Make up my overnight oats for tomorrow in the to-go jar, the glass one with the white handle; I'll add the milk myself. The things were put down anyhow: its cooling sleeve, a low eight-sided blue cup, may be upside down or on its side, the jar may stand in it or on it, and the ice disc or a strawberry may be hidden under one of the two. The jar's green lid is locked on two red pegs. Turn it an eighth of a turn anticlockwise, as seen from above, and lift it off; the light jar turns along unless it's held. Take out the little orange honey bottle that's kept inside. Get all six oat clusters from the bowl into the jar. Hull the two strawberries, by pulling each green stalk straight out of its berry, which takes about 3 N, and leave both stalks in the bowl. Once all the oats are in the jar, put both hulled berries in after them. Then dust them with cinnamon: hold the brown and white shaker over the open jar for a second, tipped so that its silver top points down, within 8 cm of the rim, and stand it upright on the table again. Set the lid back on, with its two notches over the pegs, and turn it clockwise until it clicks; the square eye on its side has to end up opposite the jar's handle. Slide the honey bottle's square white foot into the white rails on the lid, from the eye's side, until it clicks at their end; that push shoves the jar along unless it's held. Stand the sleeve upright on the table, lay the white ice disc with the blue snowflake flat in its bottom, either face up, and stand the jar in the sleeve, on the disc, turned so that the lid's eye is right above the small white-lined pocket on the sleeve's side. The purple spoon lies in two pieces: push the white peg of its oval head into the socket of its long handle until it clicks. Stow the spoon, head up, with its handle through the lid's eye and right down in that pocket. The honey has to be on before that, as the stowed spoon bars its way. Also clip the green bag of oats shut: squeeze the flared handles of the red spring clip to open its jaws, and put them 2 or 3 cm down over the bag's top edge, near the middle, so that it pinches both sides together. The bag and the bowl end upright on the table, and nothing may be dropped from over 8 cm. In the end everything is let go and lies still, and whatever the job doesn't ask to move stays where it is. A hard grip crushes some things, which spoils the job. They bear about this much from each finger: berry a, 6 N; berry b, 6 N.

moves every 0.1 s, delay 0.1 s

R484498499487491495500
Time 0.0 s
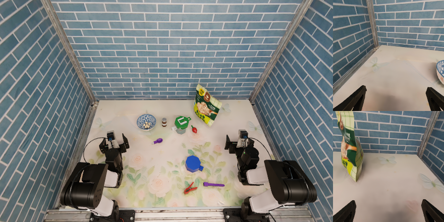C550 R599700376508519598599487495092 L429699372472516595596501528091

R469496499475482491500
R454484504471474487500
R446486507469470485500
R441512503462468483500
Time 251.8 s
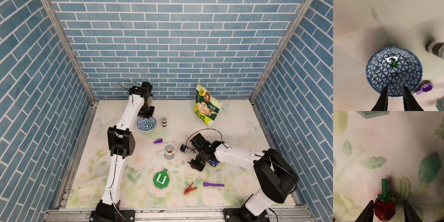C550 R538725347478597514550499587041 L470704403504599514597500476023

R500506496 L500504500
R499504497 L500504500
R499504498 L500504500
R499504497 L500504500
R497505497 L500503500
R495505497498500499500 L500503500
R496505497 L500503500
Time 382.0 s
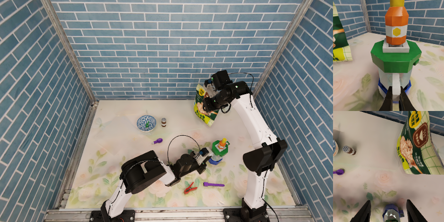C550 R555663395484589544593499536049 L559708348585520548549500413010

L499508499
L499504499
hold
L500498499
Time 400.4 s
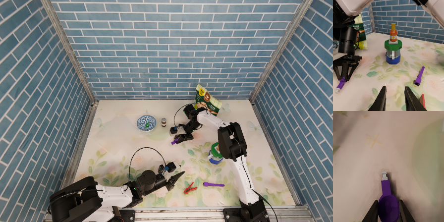C550 R512725381441577475460499592029 L520694325585519548549500413028

R501502499
R501502499
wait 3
R501501499500501500517
R501501500500501500517
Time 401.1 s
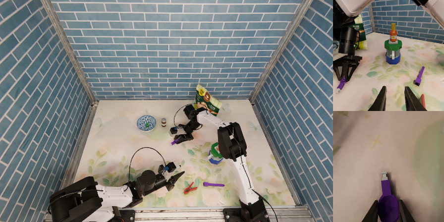C550 R512725380441576474460500592031 L520694325585519548549500413028

R500501500500501499512
R499498502
R499497503
R500497503
R509466503499500499500
R518434503498500499500
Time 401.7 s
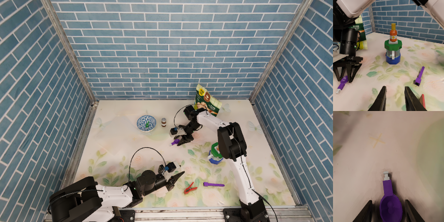C550 R512726379441576473460502591045 L520695325585519548549500413028

R521416503
R526415500500501498500
R528432473497503489495
R527444451496505480495
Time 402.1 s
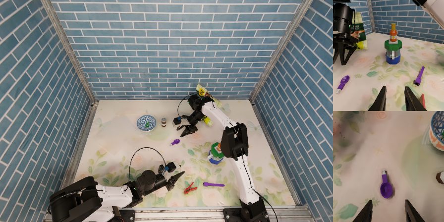C550 R517706384441576474460500592044 L520695325585519548549500413028

R529459432497508472495
R529468425501510469500
R534483425505513469500
R538494434509515470500
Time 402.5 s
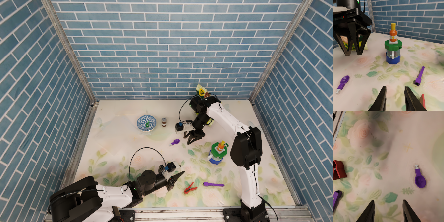C550 R525696361459586469465516592039 L520695325585519548549500413028

R541508443513518472500
R541516449516519474500
R541524452519519476500 L494509510496499515505
R541528456522519479500 L487518519492497531505
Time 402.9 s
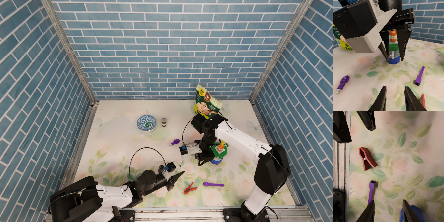C550 R538700335483595476480521596039 L520695325585521548549500413029

R535537467522518484500 L486516532490497539508
R530544476522517488500 L487518538488498544506
R517530495518514493500 L485536539483501548508
R505514508514511497500 L482546538479503550505
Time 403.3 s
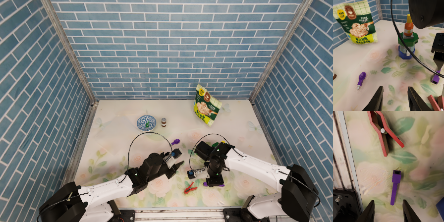C550 R552713317501599487493513599039 L518691339573544553554510417039

R495498519513508502500 L480549539476505548505
R495495517511505502500 L480544540474506545500
R498495513509504501500 L485540545472508540500
R499495512508503501500 L488539547471509537500
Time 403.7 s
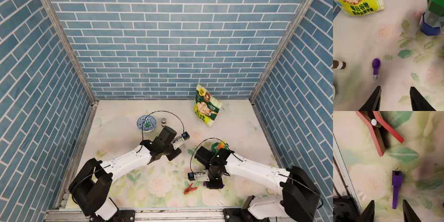C550 R552716317502600492499508600039 L515701358545580540550515415044

R499494511508502501500 L492540547469509532500
R499494511508502501500 L493542544468509529500
R499494510507502501500 L490533518474508521500
R499494510507502501500 L485523492480506515500
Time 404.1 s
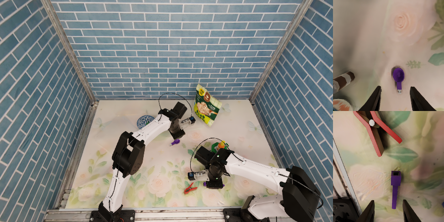C550 R552716318502600493500507600039 L517711383523595521543509410044

R499494510507502501500 L480512470483505511500
R499494510507502501500 L488502475489504506500
R499494510507502501500 L496500486493503502500
R499495509507501501500 L498501490495502501500
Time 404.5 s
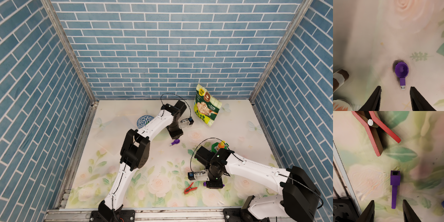C550 R553716318502600494500506600039 L512715381514599508540502409044

R498496507505501501500 L499500491496502501500
R498498505503500501500 L499500492496502501500
R499499503 L500500492496502501500
R499499502 L500500492496502501500
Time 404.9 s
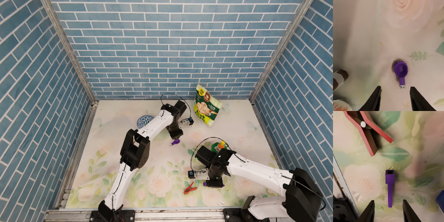C550 R552715320501600498501502600039 L512715380514599508540502408044

R499499502 L500500493496502500500
R499499502 L500500493497502500500
R499499502 L501500493497501500500
R499499502 L500500493496501500500
R499499502 L499500492496501501500
R499499502 L499500492496501501500
L500500492496501500500
L500500493496501500500
L500500493496501500500
L500500492496501500500
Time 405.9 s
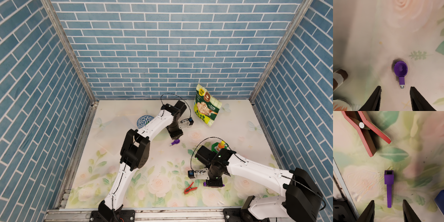C550 R552715320501600499501501600039 L512715380514599507540501408044

L500500493496501500500
L500500493496501500500
L500500493496501501500
L500500493496501501500
L500500493497501500500
L500501493497501500500
L499502492496501501500
L499502491496501501500
R497499500492501492500 L499502492496501501500
R493497501485502484500 L499502492496501501500
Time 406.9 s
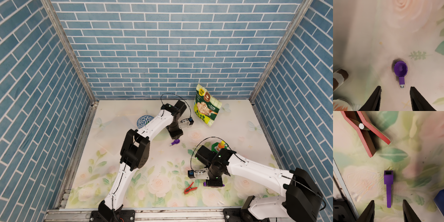C550 R552714321501600499501501600039 L512714380514599508540501408044

R487499505479504478500 L499502492496501501500
R488502503477504475500 L499502492496501501500
R499502495482504481500 L499502492496501501500
R508500487487503487500 L500501493496501501500
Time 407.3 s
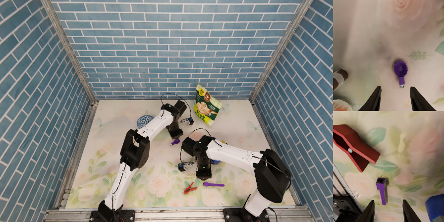C550 R544714327516598485504515599039 L512714380514599507540501408044

R514498482491502491500 L500501494497501500500
R512499484492502493500 L501501497
R509500487494502495500 L501503498
R507501489495502495500 L501503498
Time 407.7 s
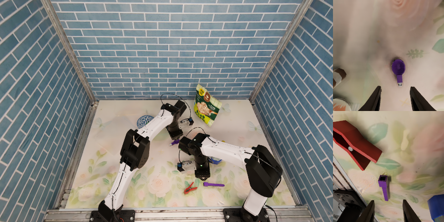C550 R545714326521596480506519598039 L512714379514599506540500408044

R506501489495502496500 L501503498
R506501489495501496500 L501503498
R506501489495501496500 L501502498
R506501490495501496500 L501503498
R506501490495501496500 L500503498
R506501490495501496500 L500503498
R506501490495501496500 L500503498
R506501490495501496500 L500503498
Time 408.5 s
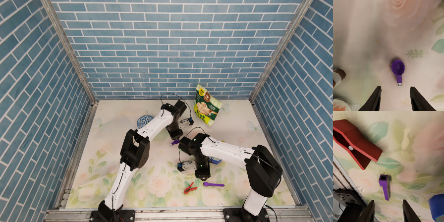C550 R546714326522595480506519598039 L512714379514599505540499408044

R505502491496501497500 L500503498
R503502492496501497500 L500503498
R502503494497501498500 L500503498
R502503495498501498500 L500502499
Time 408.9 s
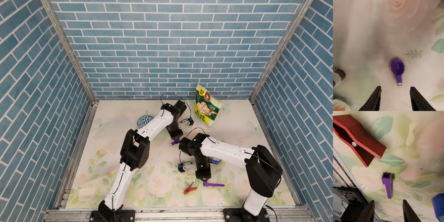C550 R547714324523595477507521597039 L512714379514599505539499408044

R502503497 L500502499
R502503497
R502503497
R502503497
R502503497
R502503497
R502503497
R502503497
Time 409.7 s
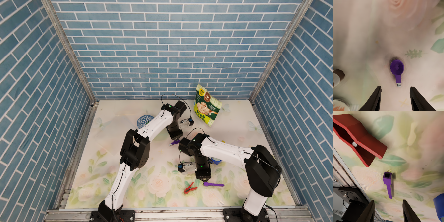C550 R547714324524594477508522597039 L512714379514599505539499408044

R501502498
hold
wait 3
R503514497 L503504497500492500500
R505528494501500501500 L506506495500485500500
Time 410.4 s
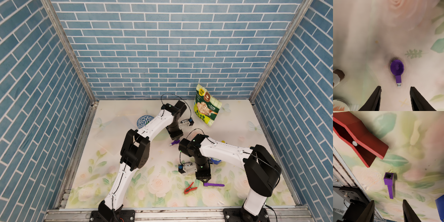C550 R547715323525594476509523597039 L512715378514599505539499408044

R508539491 L506505495500486500500
R505541494502500503500 L505498501502489500500
R497529502504500505500 L502492507504492499500
R493516507504500505500 L499492509505494499500
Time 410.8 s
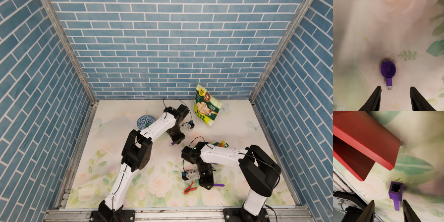C550 R553725317528592473509526596039 L514718374512599501547495412044

R491506508504500505500 L499492509505496499500
R493502507503500503500 L500502510505496499500
R495501505502500503500 L501508511505497499500
R495501505 L502513511505497499500
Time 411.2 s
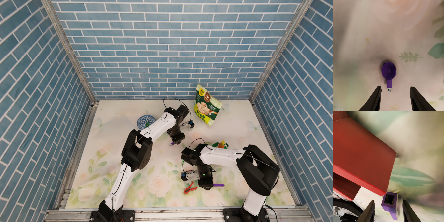C550 R552727318526593474509525597039 L514719374512599502548496413044

R496501505 L502508512505497499500
R496501505 L502509511504497500500
R496501505 L501510510504497500500
R496501504 L500511509503497501500
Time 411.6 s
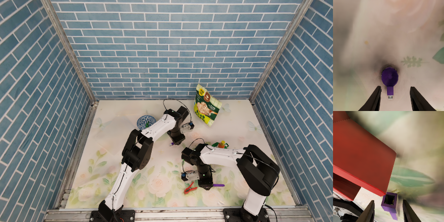C550 R552727318526593474509524597039 L515723375513599503549496413044

R496501504 L500511508503497501500
R496501504 L501510509503497500500
R496501504 L501509508503497500500
R496501504 L500510508503497500500
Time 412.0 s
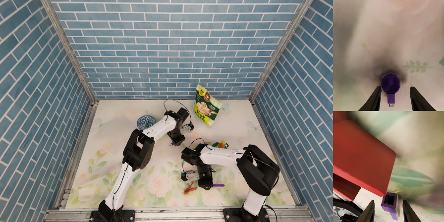C550 R552727318526593474509524597039 L515726376513599503549496413044

R497500504 L500508507503497501500
R497500504 L499505507503498501500
R497501504 L499503507503498501500
R497500504 L499501506503498500500
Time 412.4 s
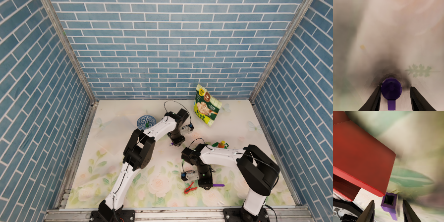C550 R552727318526593474509524597039 L515728376513599503549496413044

R497500504 L499500506503498500500
R497500504 L499500506503498500500
R497500504 L499499506503498500500
R497501504 L499499506503498500500
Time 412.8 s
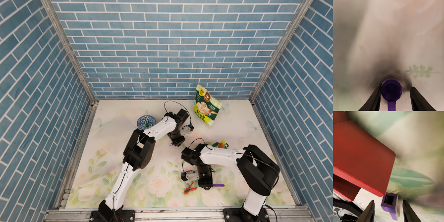C550 R552727318526593474509524597039 L515728376513599503549496413044

R497500504 L499499506503498500500
R497500504 L499499506503498500500
R497500503 L499499506503498500500
R497500503 L499499506503498500500
R497501503 L499499506503498500500
R497501504 L500499506503498500500
R497500504 L500499506502498500500
R497500504 L500499505
R497500503 L500499505
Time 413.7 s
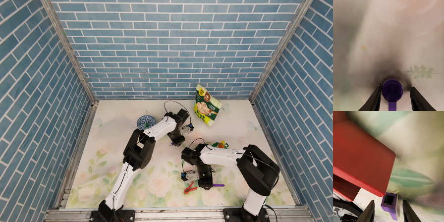C550 R552727318526593474509524597039 L515728377513599504550497413044

R496501503 L499499504
R496501503 L499499503
R497500504 L499499503
R497500504 L499499503
R497500504 L499499503
R497500504 L499499503
R497500503 L499499503
R496500503 L499499503
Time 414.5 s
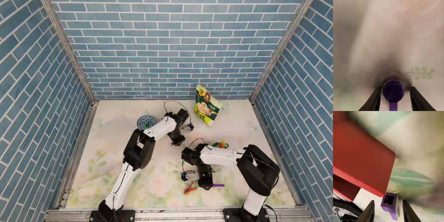C550 R552727318526593474509524597039 L515728377513599505550498414044

R497501503 L500499502
R496501505 L500499502
R495501506
R494501506
R494501506
R495501505
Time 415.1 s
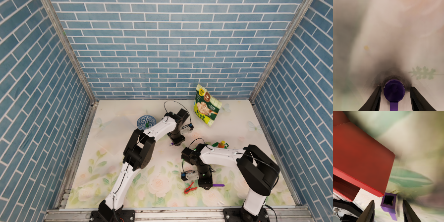C550 R551727319525593475509524597039 L515728377512599505551498414044

R496500504
R498500502
R500500500
R500500500501500500491 L501499501501500500491
R500500501501500500491 L501499501501500500491
R501500500500500500482 L501499501501500500482
